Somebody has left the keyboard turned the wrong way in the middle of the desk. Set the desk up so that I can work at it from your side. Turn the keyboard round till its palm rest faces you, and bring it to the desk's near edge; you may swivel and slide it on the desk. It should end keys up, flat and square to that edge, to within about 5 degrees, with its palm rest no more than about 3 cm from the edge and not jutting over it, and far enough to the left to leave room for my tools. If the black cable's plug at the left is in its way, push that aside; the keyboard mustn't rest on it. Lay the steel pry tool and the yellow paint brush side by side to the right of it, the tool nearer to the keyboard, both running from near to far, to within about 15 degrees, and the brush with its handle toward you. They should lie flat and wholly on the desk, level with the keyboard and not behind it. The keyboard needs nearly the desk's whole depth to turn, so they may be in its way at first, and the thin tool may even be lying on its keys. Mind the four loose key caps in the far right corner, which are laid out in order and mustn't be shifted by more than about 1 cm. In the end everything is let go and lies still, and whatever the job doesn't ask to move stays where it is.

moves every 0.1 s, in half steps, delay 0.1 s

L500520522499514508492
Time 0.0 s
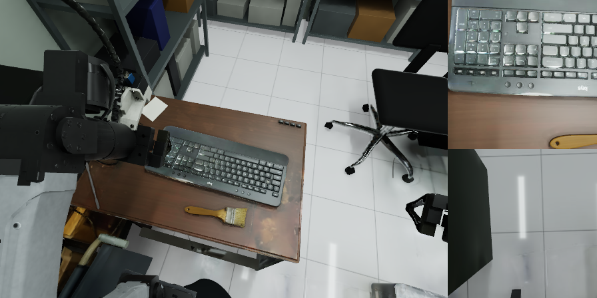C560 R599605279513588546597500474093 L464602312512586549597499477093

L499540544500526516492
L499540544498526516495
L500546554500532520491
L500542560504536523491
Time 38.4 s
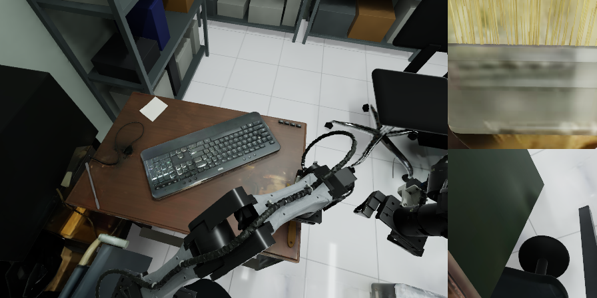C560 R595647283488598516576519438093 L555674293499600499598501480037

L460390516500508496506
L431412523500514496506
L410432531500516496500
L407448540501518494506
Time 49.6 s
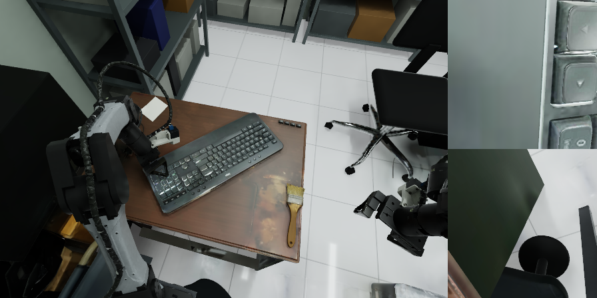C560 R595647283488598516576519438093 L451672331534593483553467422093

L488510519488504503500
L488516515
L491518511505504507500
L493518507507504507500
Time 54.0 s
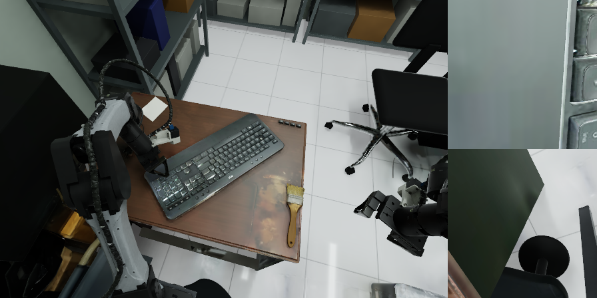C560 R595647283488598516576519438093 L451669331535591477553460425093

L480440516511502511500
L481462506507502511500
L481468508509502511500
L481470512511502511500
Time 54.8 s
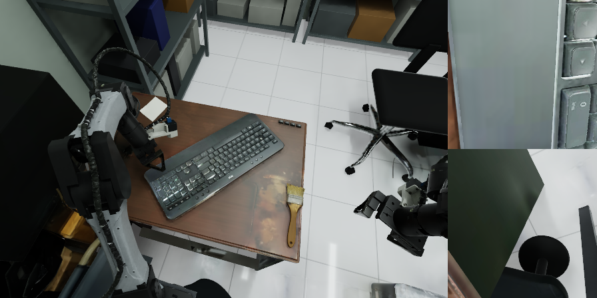C560 R595647283488598516576519438093 L450664332532592477554462425093

L495480510510500503500
L497488508506500501500
L499498506
L500504502
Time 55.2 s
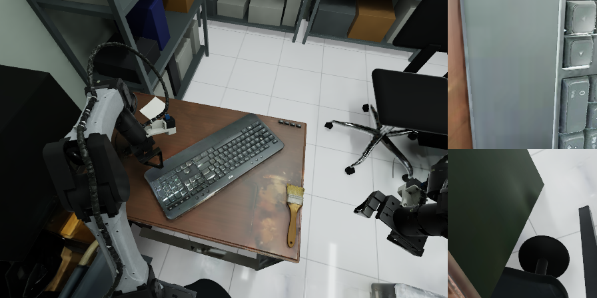C560 R595647283488598516576519438093 L449661333530593481555467423093

L500504500
L502506500
L502504500
L502504500
L502504500
L502504500
L502504500
L502504500
L505518487498498500500
L507530477496498500500
L509532471494498497500
L506522481
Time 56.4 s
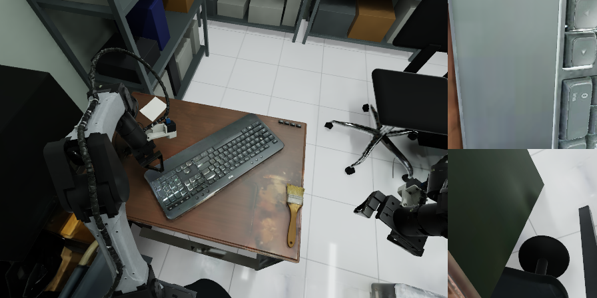C560 R595647283488598516576519438093 L449666329531592477554463425093

L505512490
L505510490
L505508492504498500500
L505508494
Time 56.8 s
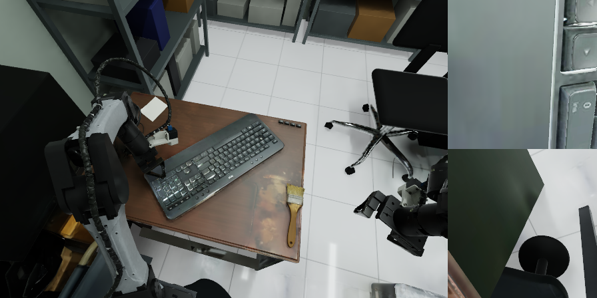C560 R595647283488598516576519438093 L450670327531592477554463425093

L504508496
L504510496
L506506497
L504500496
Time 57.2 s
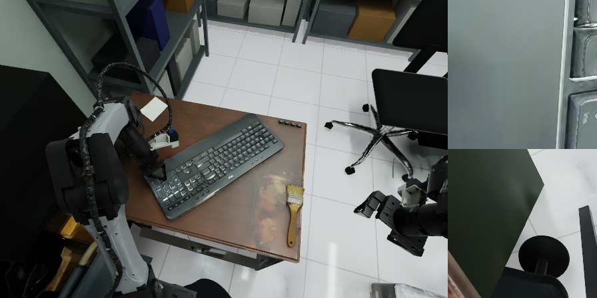C560 R595647283488598516576519438093 L450672327531592477554463424093

L504500496
L504500498
L504500496
L504500496
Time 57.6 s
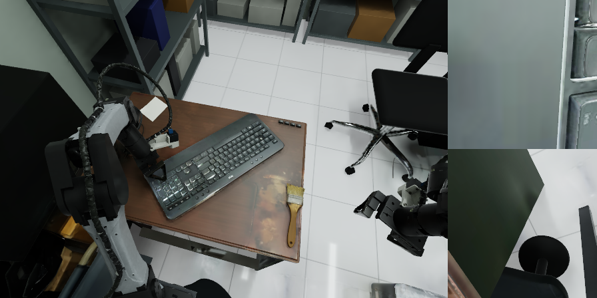C560 R595647283488598516576519438093 L450672327531592478554464424093

L504500496
L504500498
L504498498
L504498498
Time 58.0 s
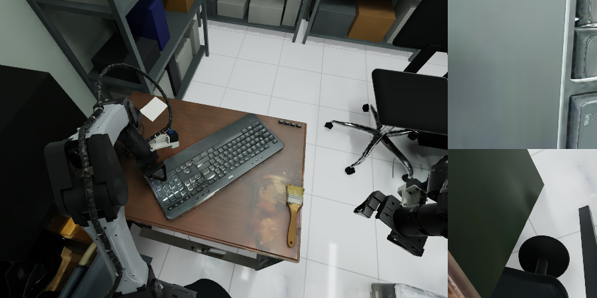C560 R595647283488598516576519438093 L450672327531593479555464424093

L504498498
L504498496
L504498498
L502498496
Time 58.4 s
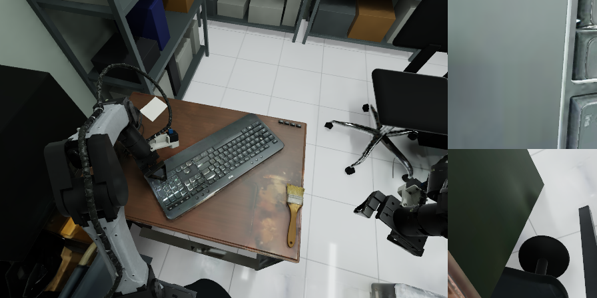C560 R595647283488598516576519438093 L450672327531593479555464425093

L502498498
hold
L505496494
L507494491
L507492487498500498500
L509490487
L509488487496500498500
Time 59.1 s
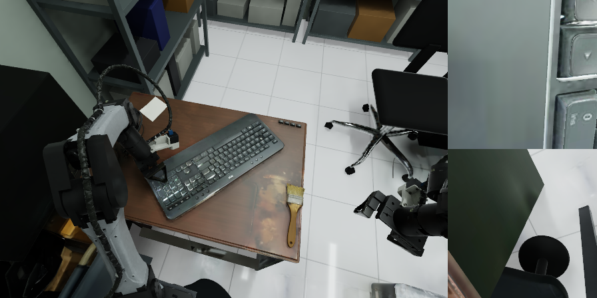C560 R595647283488598516576519438093 L451672325532592478555463425093

L509486487
L515484475488500495500
L522482462483500494500
L528480449477500491500
L535478437473500489500
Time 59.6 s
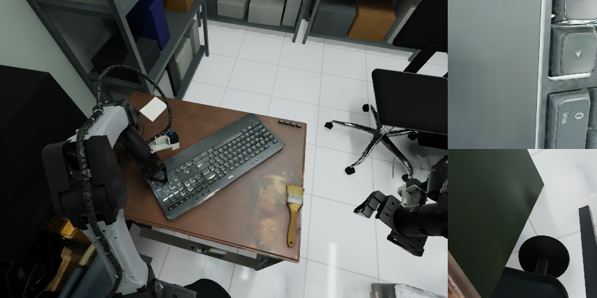C560 R595647283488598516576519438093 L451671325532592478556463426093

L540478424473498491500
L545480416473496491500
L548484413473494493500
L547490417472494495500
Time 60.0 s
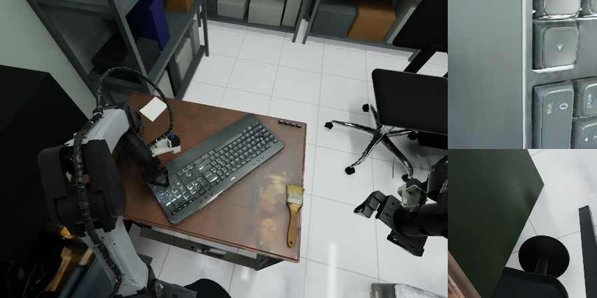C560 R595647283488598516576519438093 L454669319533592477557461427093

L547496420474492495500
L544500422474492495500
L544502422474492495500
L544506422472492497500
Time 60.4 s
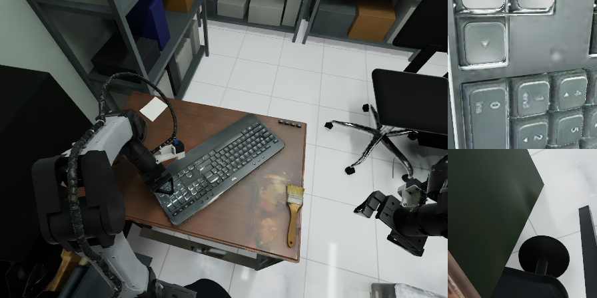C560 R595647283488598516576519438093 L458668313533592478559462429093

L545506420472490497500
L547508419472490497500
L547508417470490495500
L549508415468490495500
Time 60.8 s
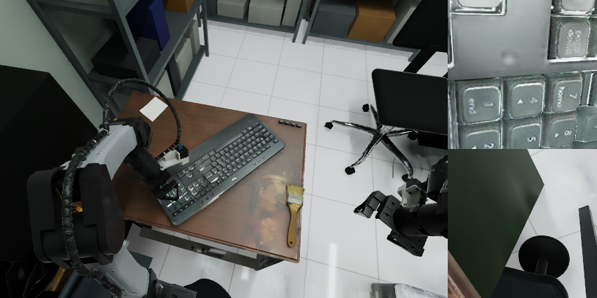C560 R595647283488598516576519438093 L462668308531593480563465431093

L551506417468490495500
L558504410467492492500
L539508432470496495500
L517512458476496495500
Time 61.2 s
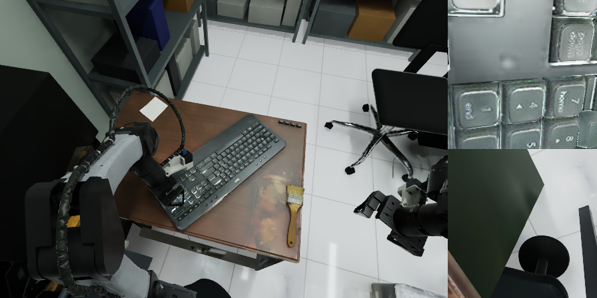C560 R595647283488598516576519438093 L465668305529594483566468433093

L496512485482500498500
L481510506488502499500
L479482508488502499500
L477452510492502501500
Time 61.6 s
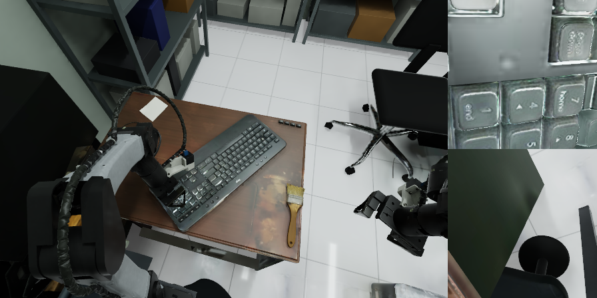C560 R595647283488598516576519438093 L465668305530593479566464434093

L496428520499500506500
L517416526505500511500
L546438525508498515500
L566462527512496519500
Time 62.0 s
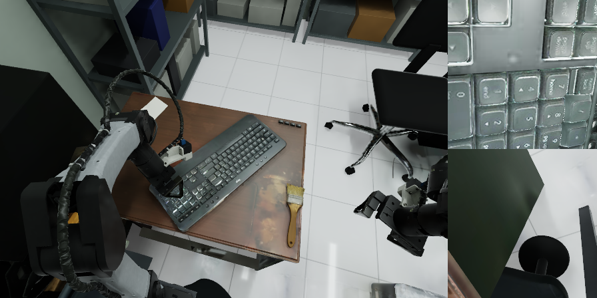C560 R595647283488598516576519438093 L468657310529594483567468433093

L571484530516492522500
L568496541520488522500
L564496557526484523500
L565494565530482523500
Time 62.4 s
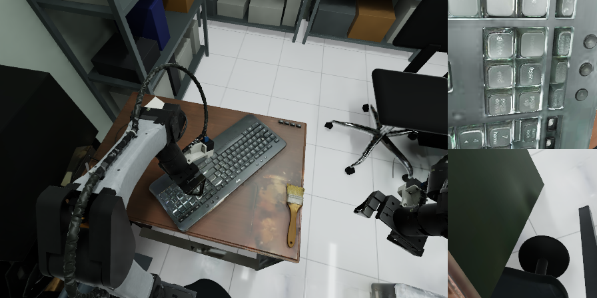C560 R595647283488598516576519438093 L482656310521597486569475432093

L569492572534482522500
L571496574534482522500
L571502574532482521500
L570506576532482521500
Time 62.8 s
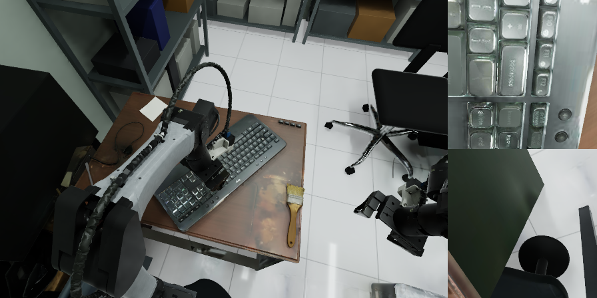C560 R595647283488598516576519438093 L495654316514599499573489432093

L572508576532482521500
L573506574532482521500
L574502576534482522500
L575502574534482522500
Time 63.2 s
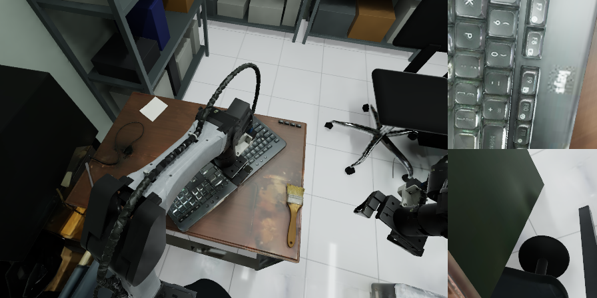C560 R595647283488598516576519438093 L509655321506599509575502434093

L573502574534482520500
L573504572534482520500
L571504570534482520500
L571504568534484522500
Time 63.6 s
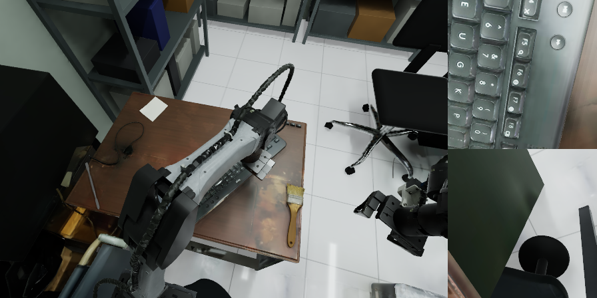C560 R595647283488598516576519438093 L521655328500598520578513438093

L570506564534484522500
L568510562532484523500
L560512557530484523500
L539532548524486523500
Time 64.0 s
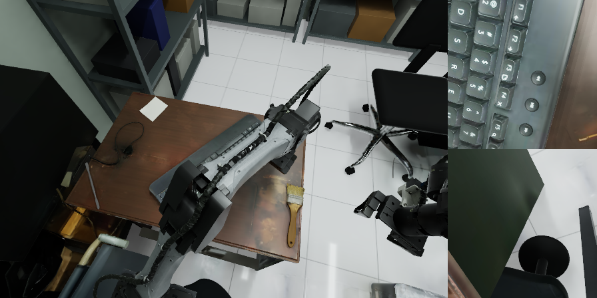C560 R595647283488598516576519438093 L538655335492594533579526445093

L514548538516488522500
L497552530510488521500
L491548531510490517500
L489540531511494513500
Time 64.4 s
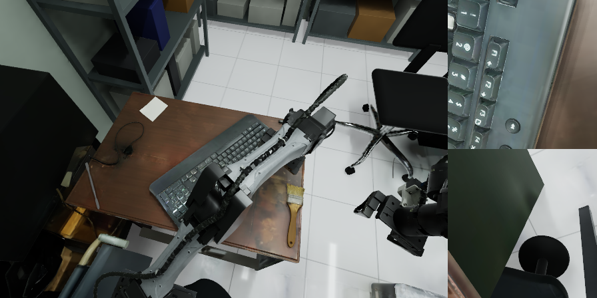C560 R595647283488598516576519438093 L541662337485593534579532448093

L487534529511496511500
L487534529511496509500
L487534531511496509500
L486532533511496507500
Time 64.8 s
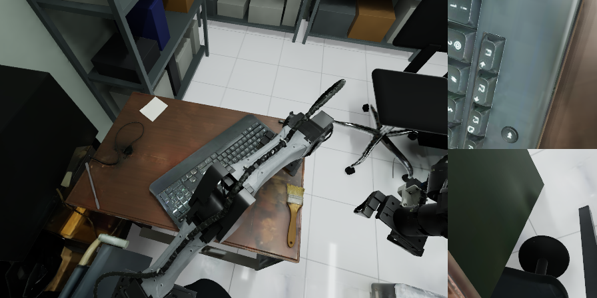C560 R595647283488598516576519438093 L540665337482593533578533447093

L486530535513496505500
L484532537511496507500
L486524537513496505500
L492512537513498505500
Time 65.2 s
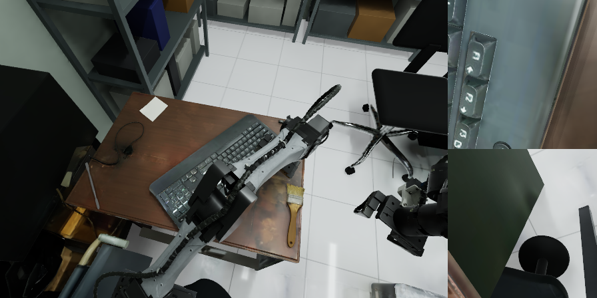C560 R595647283488598516576519438093 L539669337482593533579534448093

L490512533513498505500
L491508529512498505500
L491508529511498507500
L491506529511498507500
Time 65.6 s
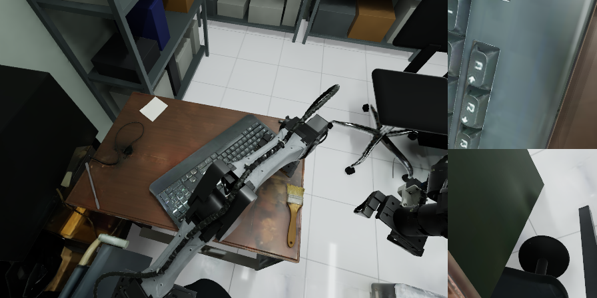C560 R595647283488598516576519438093 L539669338483593533579533448093

L491506529511498507500
L493506527512498505500
L496508522508500505500
L501504514506500503500
